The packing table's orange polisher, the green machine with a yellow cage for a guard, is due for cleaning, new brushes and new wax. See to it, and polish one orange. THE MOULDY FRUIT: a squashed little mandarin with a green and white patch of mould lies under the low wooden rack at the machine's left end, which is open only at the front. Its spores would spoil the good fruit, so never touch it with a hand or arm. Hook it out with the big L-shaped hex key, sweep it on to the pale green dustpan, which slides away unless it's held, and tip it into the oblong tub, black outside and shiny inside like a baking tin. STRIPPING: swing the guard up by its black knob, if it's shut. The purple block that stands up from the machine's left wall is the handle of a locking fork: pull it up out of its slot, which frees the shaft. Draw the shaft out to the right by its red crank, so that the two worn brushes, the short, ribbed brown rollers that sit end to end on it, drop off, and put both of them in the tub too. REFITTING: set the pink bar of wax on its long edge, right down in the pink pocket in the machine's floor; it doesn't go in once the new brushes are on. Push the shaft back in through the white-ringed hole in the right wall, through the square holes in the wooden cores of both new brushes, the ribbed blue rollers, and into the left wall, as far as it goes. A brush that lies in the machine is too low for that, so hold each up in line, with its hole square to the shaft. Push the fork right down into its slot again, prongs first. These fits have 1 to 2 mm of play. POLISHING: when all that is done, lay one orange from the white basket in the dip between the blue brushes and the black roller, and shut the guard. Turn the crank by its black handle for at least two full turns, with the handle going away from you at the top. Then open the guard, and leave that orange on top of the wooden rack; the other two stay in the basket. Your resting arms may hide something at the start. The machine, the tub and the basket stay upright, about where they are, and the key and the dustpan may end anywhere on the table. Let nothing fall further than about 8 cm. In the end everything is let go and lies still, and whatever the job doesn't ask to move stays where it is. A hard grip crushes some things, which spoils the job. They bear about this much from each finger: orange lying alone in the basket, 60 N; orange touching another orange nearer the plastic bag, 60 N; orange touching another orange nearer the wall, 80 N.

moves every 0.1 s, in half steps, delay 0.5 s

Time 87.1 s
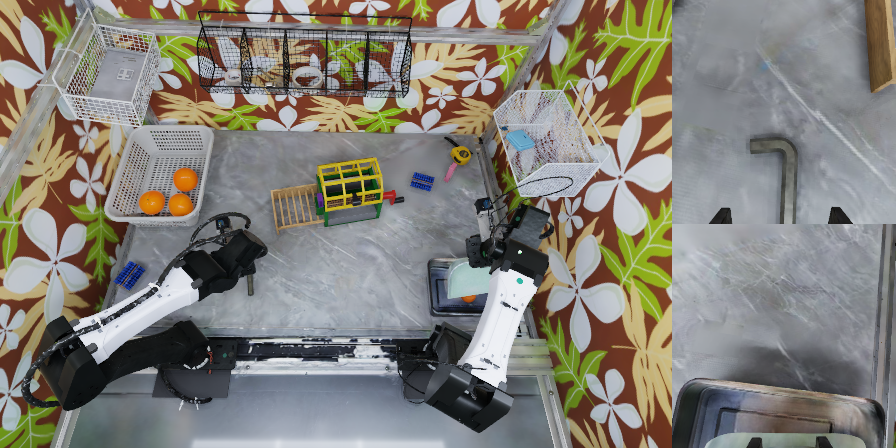C560 R587692348504583556598486515024 L439714349488579561598500520045

R489496511510496504490
R489496511510496504490
R491494510509496505490
R495494509506498504490
R498496505
hold
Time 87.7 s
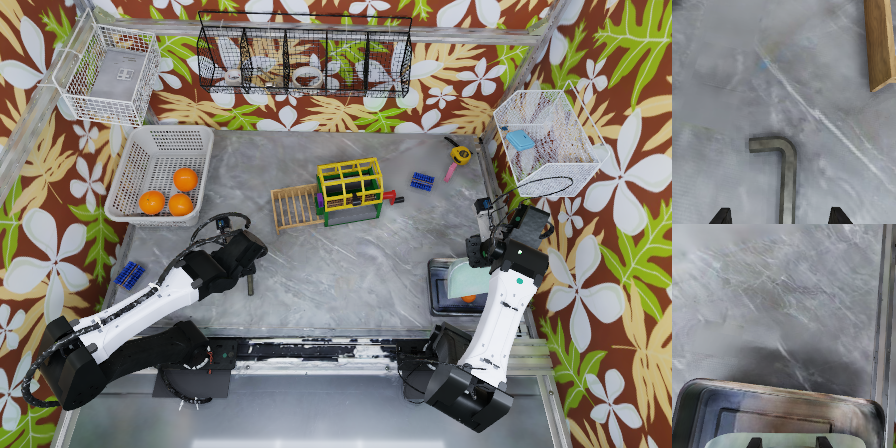C560 R586692348504583556598485515024 L439714348488579560598500520045

hold
hold
R498488510
R494476518
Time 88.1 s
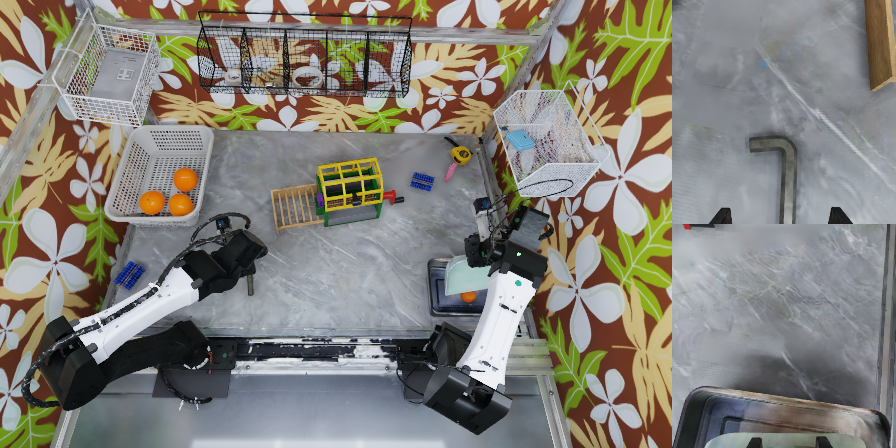C560 R585692349502581559598486516024 L439714348488579560598500520045

R491458530
R489444537497502497490
R488462533484506494490
R489486526472508490490
R491512519459510485490
R495520513450512479490
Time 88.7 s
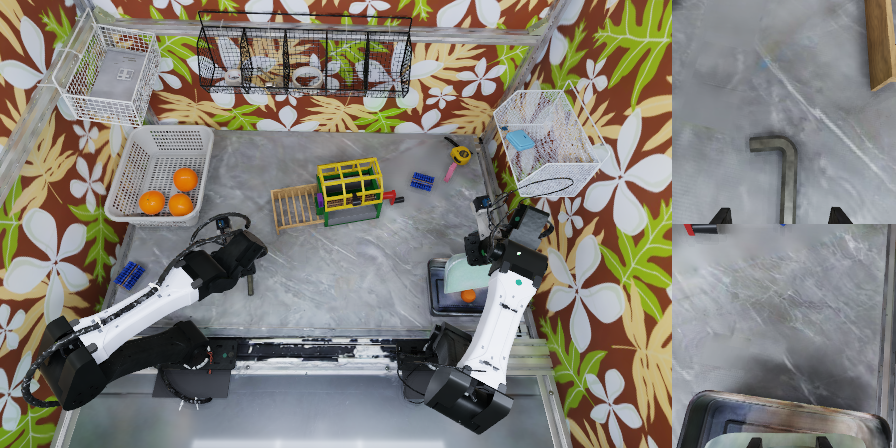C560 R584689352500580560598487517024 L439714348488579560598500520045

R496520512449512476490
R500522511448514474490
R495526493449516476490
R489526479450518478490
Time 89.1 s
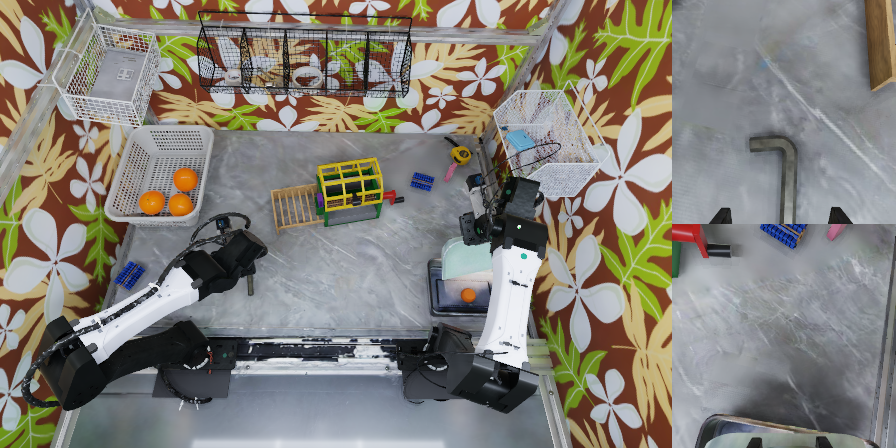C560 R580685360500585552597486522024 L439714348488579560598500520045

R480530448453522485490
R473532425459526491490
R478526420467526494490
R474532416468528496490
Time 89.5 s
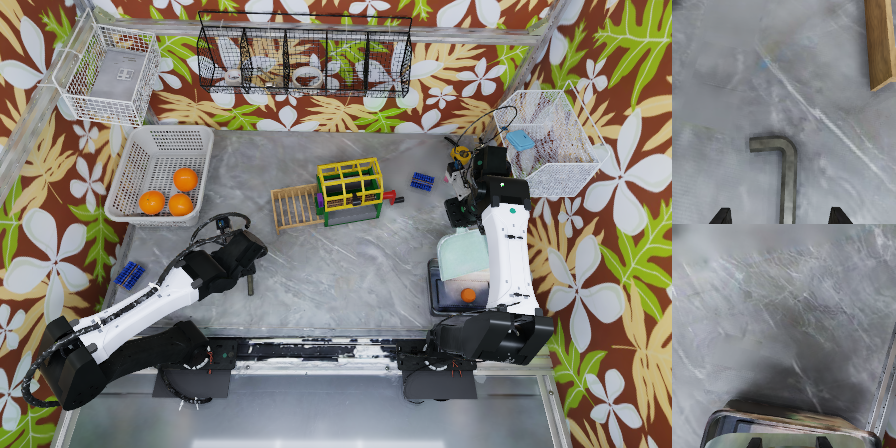C560 R576689366508595531595484526024 L439714348488579560598500520045

R470530413471528499490
R464532407472530501490
R453532413471532503490
R444534422472534505490
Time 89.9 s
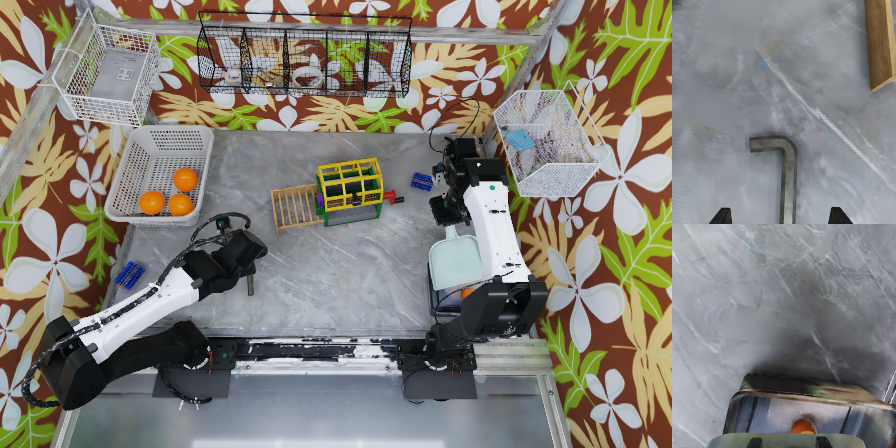C560 R569695361511599511597487521024 L439714348488579560598500520045

R450530436474530504490
R445534451471532503490
R439538467469532504490
R442538474468530502490
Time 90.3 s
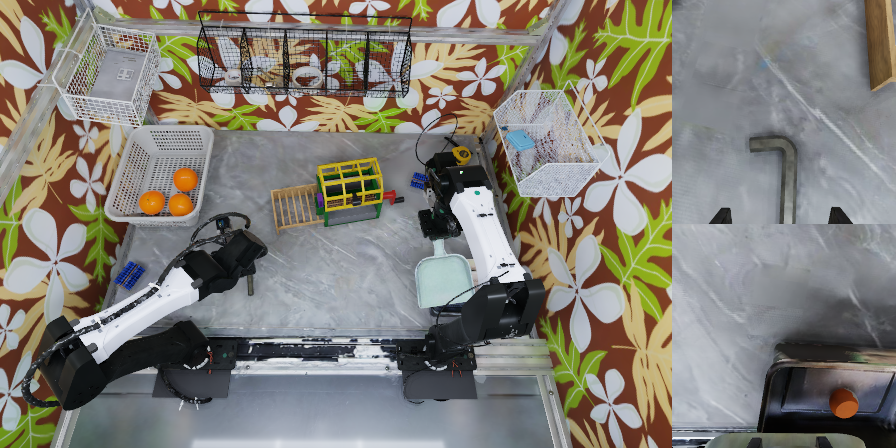C560 R563700352510599500599490512024 L439714348488579560598500520045

R439538489469530504490
R438534502471530503490
R432532513474528504490
R428532519476528506490
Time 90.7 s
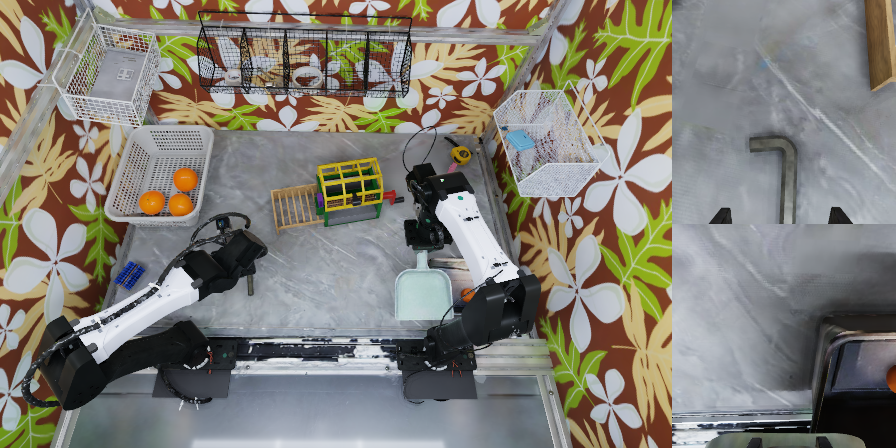C560 R553705347504599490600496500024 L439714348488579560598500520045

R428534519476528506490
R444526510479522502490
R462538503483516501490
R478550494487512499490
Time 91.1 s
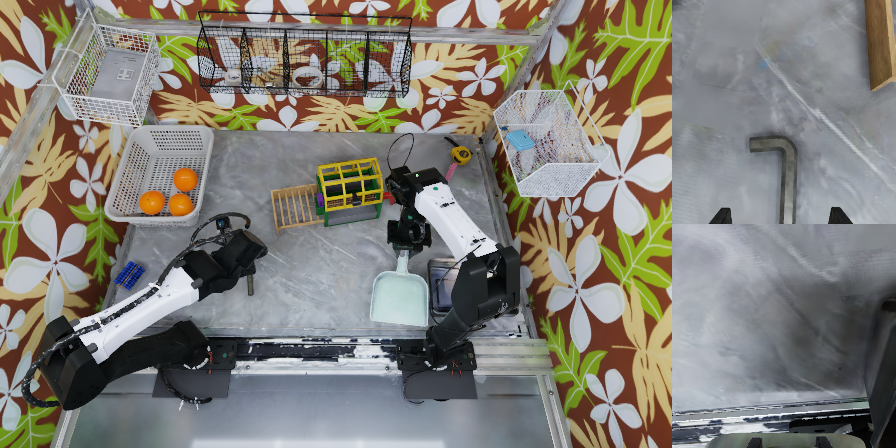C560 R542713349498597477599499488024 L439714348488579560598500519045

R491560489488508496490
R498566484487504495490
R502560484489502494490
R502538484491500495490
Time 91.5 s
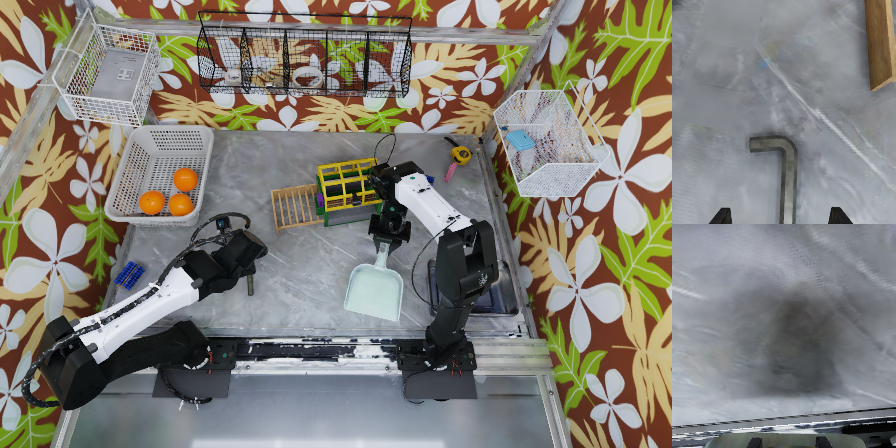C560 R532719353491595470597502478024 L439714348488579560598500519045

R502530484493500494490
R504528483491500493490
R507530480491500493490
R508528477488500492490
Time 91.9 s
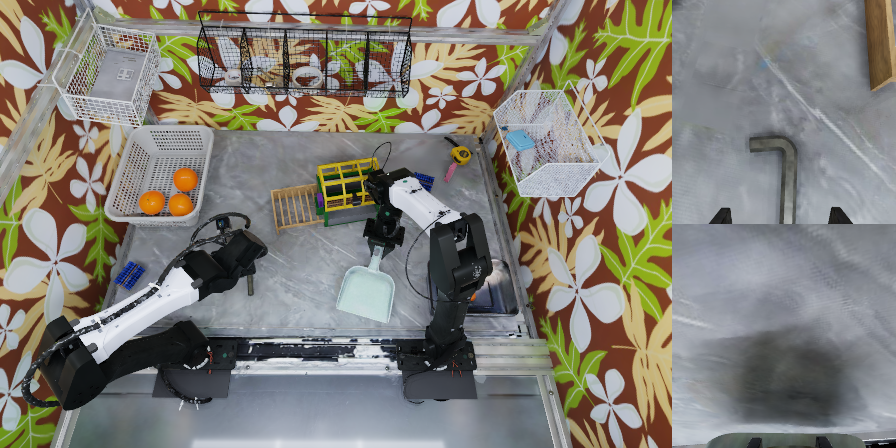C560 R531728354489594469597503474024 L439714348488579560598500519045

R507526475488500492490
R508520477488500492490
R507522475488500492490
R509522475488500492490
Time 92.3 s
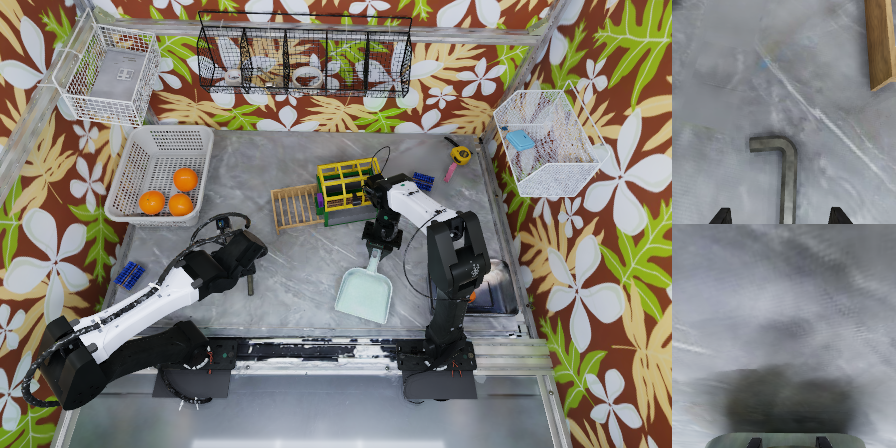C560 R530732355488595471597504474024 L439714348488579560598500519045

R509520475488500492490
R509514475486498493490
R509510475486498493490
R509508475488498492490
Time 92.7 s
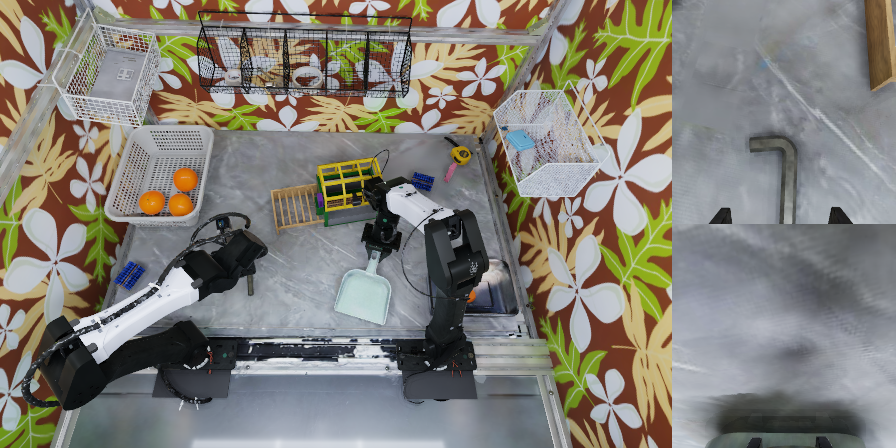C560 R530735355488595471596505474024 L439714348488579560598500519045

R510506476488498492490
R510506476488498492490
R510506476488498492490
R510506476488498492490
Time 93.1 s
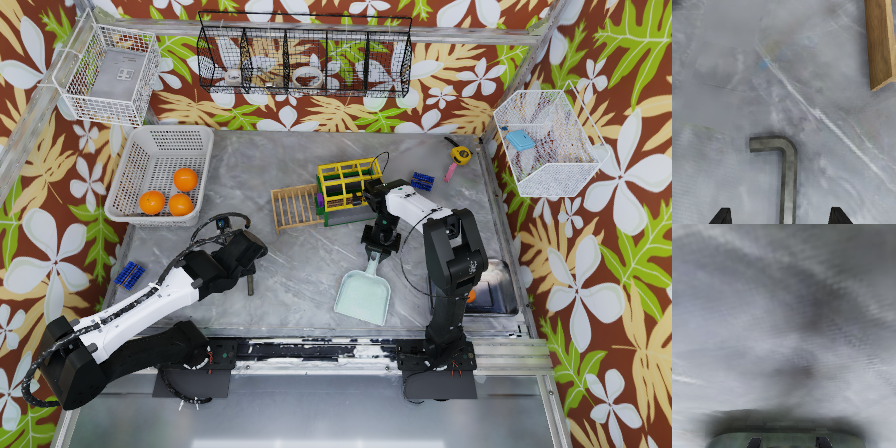C560 R530736355487595471596505474024 L439714348488579560598500519045

R510506476488498492490
R510504476488498492490
R509502481491498493490
R509500485493500494490
R509498490496500495490
R507498491496500495490
R509498490496500495490
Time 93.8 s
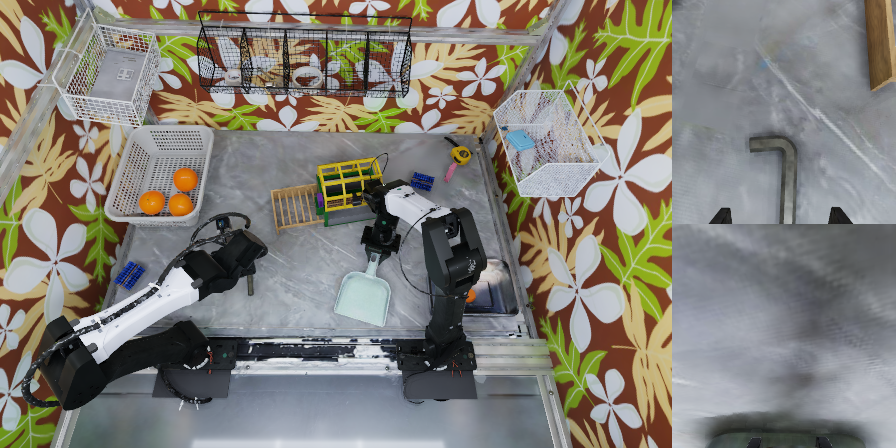C560 R530737354488594468597503474024 L439714348488579560598500519045

R509498490496500495490
R509498490496500495490
R507498491496500495490
R507498491496500495490
R507498491
R506498493
R506498493
R506500493
R506500493
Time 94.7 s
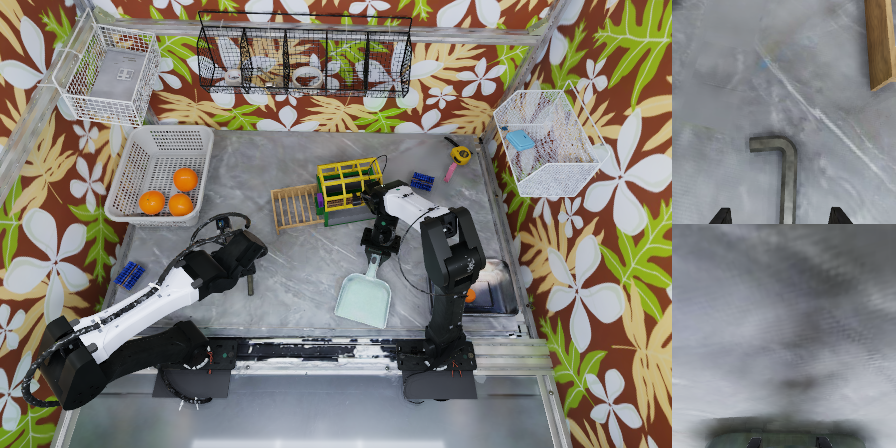C560 R530737353489594467597502474024 L439714348488579560598500519045

R504498494
R506500493
R506500493498500496532
R506500493498500496532
R504498494498500496526
R504498494
R505498496
R505498496
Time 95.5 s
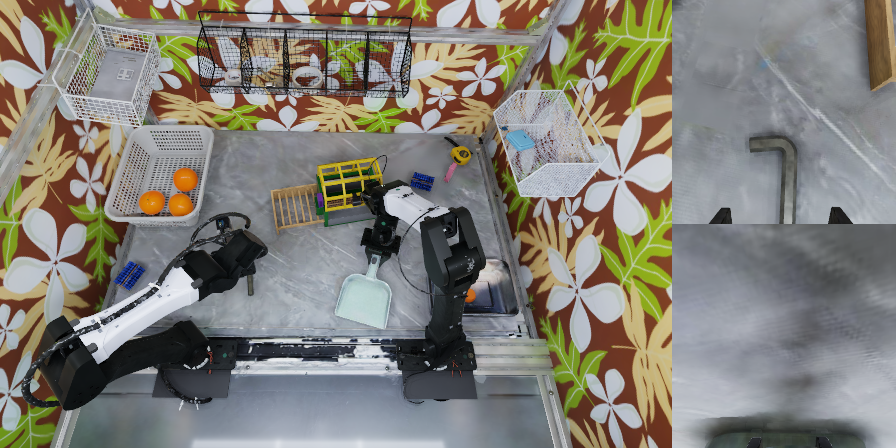C560 R530737353489594467597502474029 L439714348488579560598500519045

R505484496
R505468496
R504438500503500497500
R499412509510498498500
R495412519525494498500
R494424522536490498500
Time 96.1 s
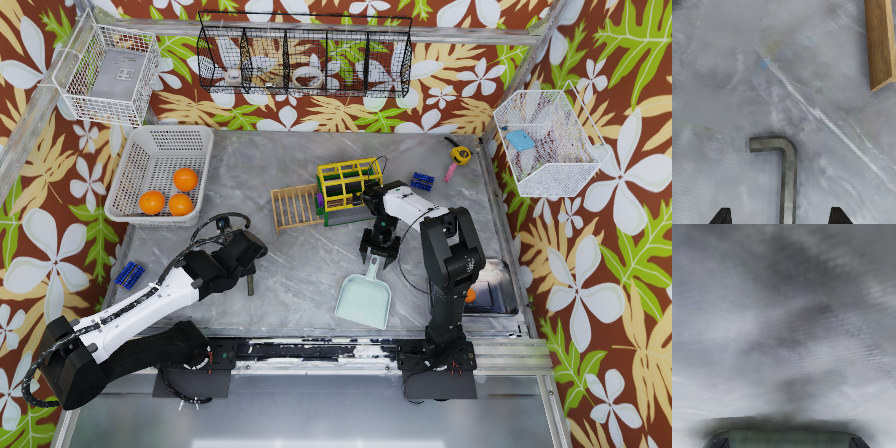C560 R530737352490593466597501474054 L439714348488579560598500519045

R496442526544488497500
R495452535550488496500
R493460546557486496494
R491462551559486497494
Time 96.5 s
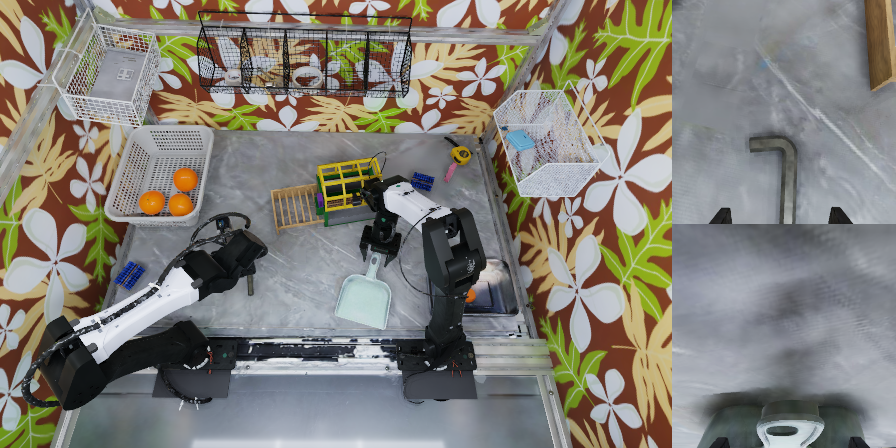C560 R530730353490594468597502475054 L439714348488579560598500519045

R489462557562486498495
R489458561565486499500
R487456564565486499500
R485452567567486500500
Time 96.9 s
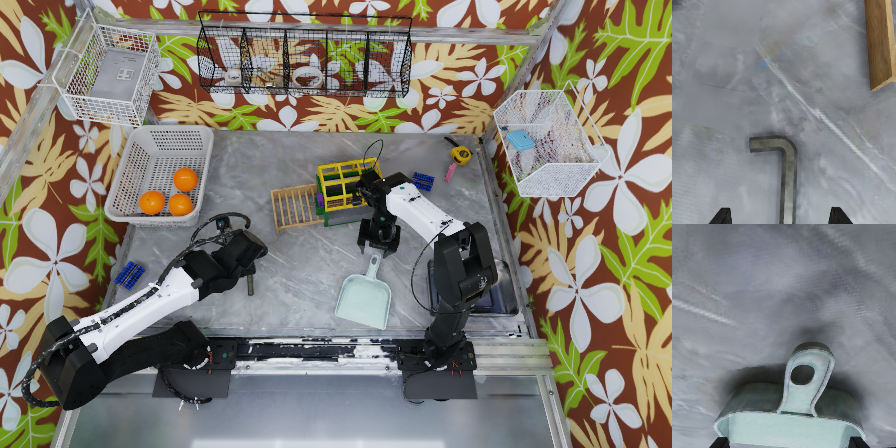C560 R528722355493599486599505484053 L439714348488579560598500519045

R483450568567484500500
R483446568569484499500
R482442570570484501500
R480438571570484501500
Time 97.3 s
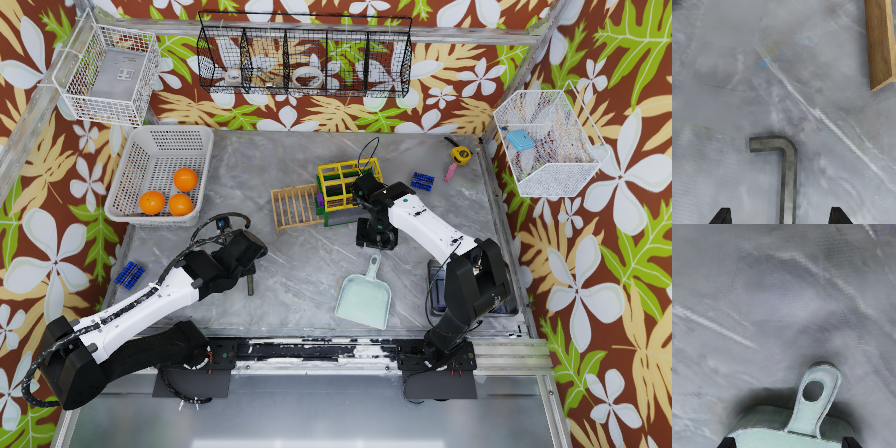C560 R526719358495599509600506493048 L439714348488579560598500519045

R478434572571486503500
R478430572572486502500
R478428568569486504500
R479426565567488505500
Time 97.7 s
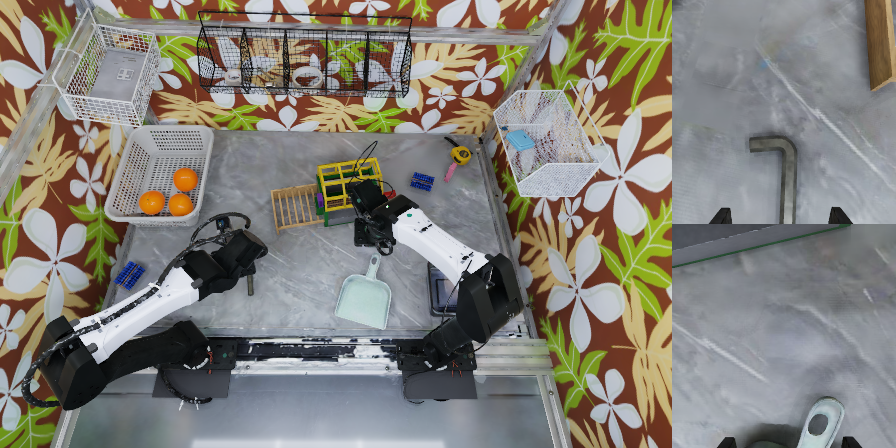C560 R524716363493594533600506503048 L439714348488579560598500519045

R480428560559490506500
R481430553552492506500
R484434546544496508500
R487438538538498508500
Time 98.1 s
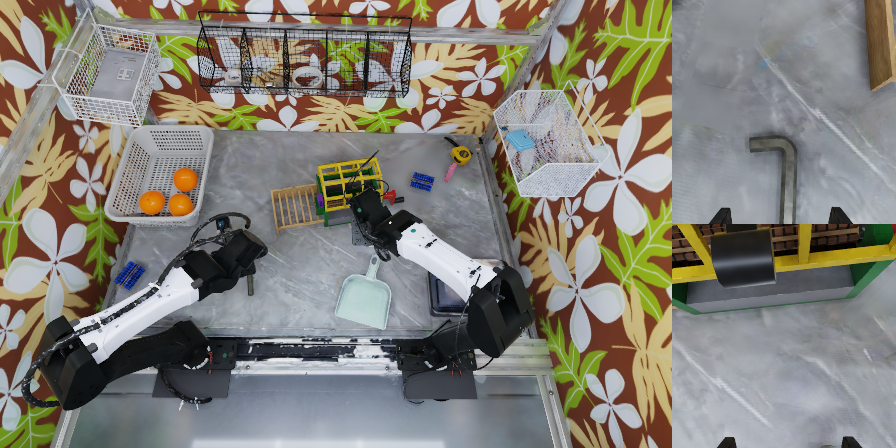C560 R522713369490583554599502514048 L439714348488579560598500519045

R491444532531500507500
R494448526526500506500
R494452522522502506500
R495456519520502507500
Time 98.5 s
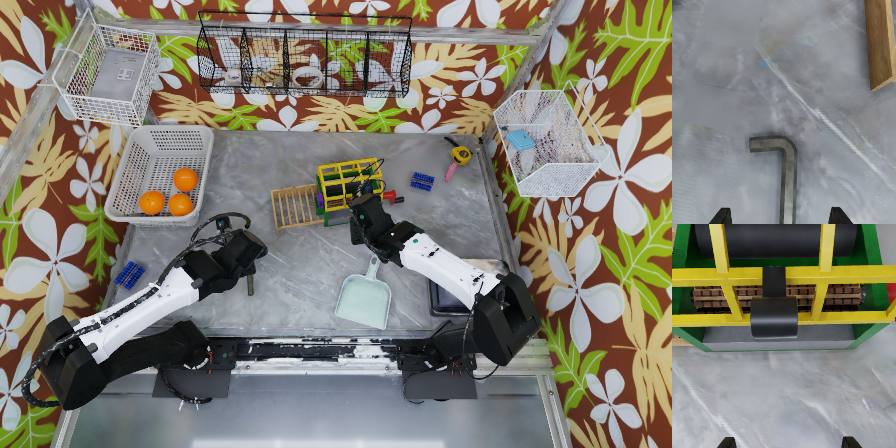C560 R520710373487573567598499520048 L439714348488579560598500519045

R497458519520502507500
R497458519518502508500
R499458518518502508500
R499458518518502508500
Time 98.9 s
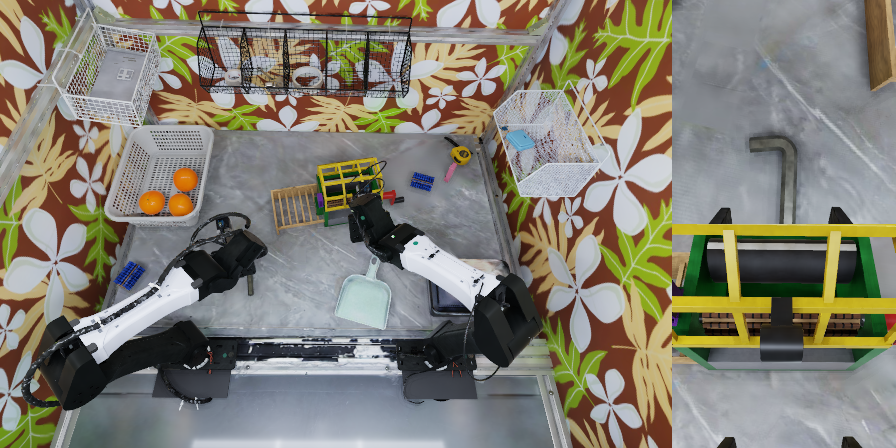C560 R520708375486569571598498521048 L439714348488579560598500519045

R499458518518502508500
R499458518518504508500
R499458518518504508500
R499458518518504508500
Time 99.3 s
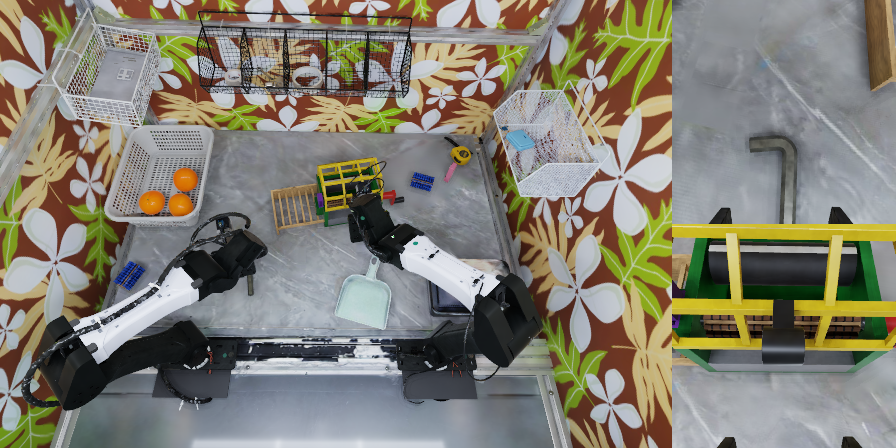C560 R520708375486569571598498521048 L439714348488579560598500519045

R498458516518504508500
R497458519518504508500
R496458517518502508500
R496458517518502508500
R496458517518502508500
R496458517518502508500
R496458517518502508500
R496458517516502508500
R498462516516504506500
R498474512511502506500
R498482510508502503500
R499484509508502503500
R499486507506502504500
R499486507506502504500
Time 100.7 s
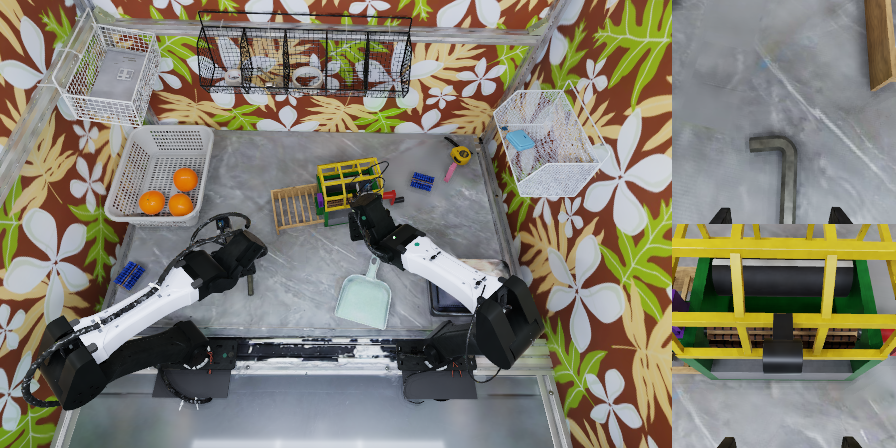C560 R519705376485566574598499521048 L439714348488579560598500519045

R499486507505502502500
R499486507505502502500
R496492517506502504500
R492498527506500504500
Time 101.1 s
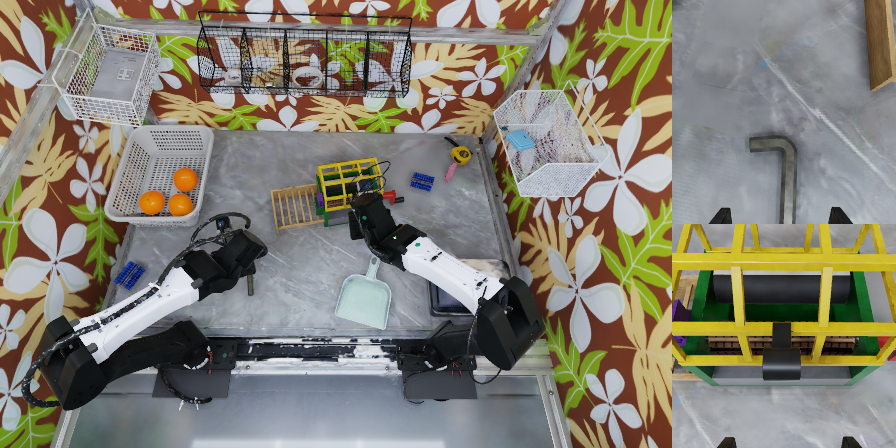C560 R519704376485565575598499521048 L439714348488579560598500519045

R489508541506500504500
R485516547
R485516547
R482504544507498506500
R480494541508498508500
R481488538508498508500
R481486538508498508500
R483486537508498508500
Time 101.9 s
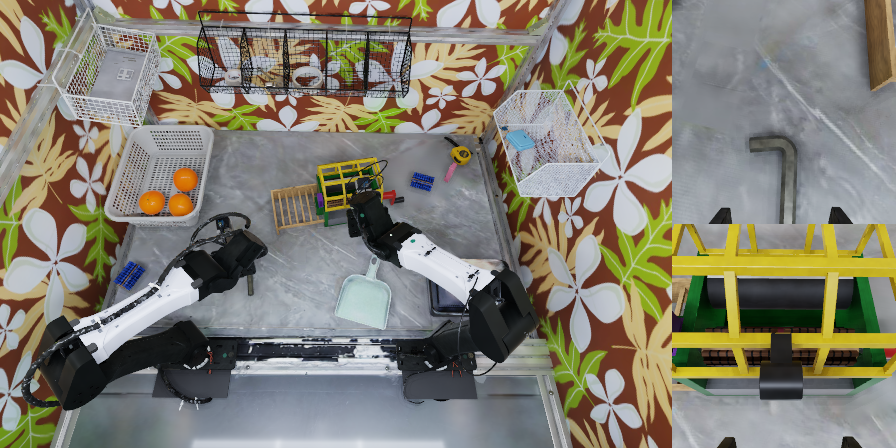C560 R519709381486565574598497520048 L439714348488579560598500519045

R484486530508498508500
R486486530505498507500
R486488530505498507500
R488488529505498507500
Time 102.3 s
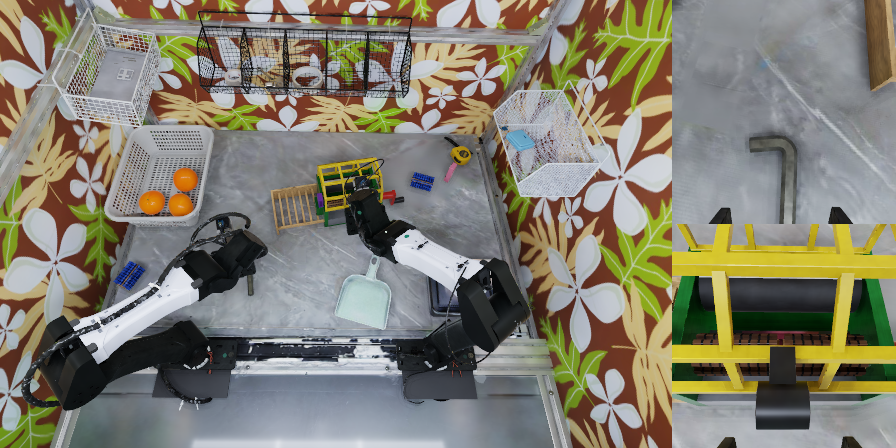C560 R518711384486565575598497521048 L439714348488579560598500519045

R488488524505498507500
R489484520505498507500
R488484518505498507500
R490484517505500507500
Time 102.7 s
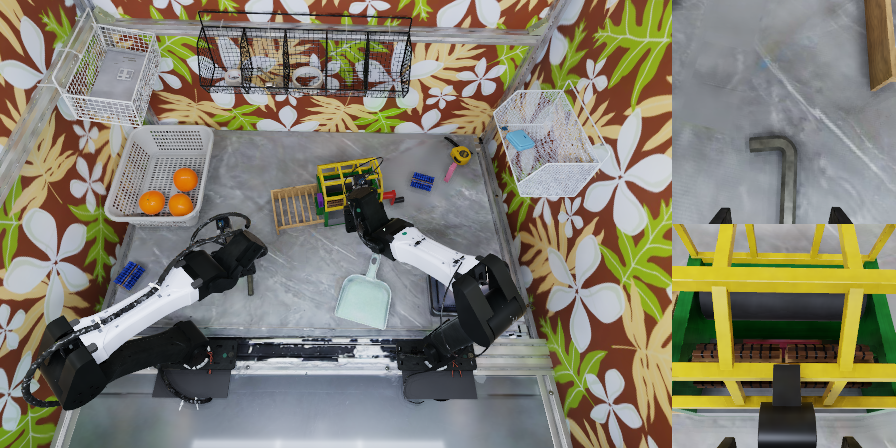C560 R517712386486565575598498521048 L439714348488579560598500519045

R490484517505500507500
R491484519505500507500
R490484517505500507500
R490484517505500507500
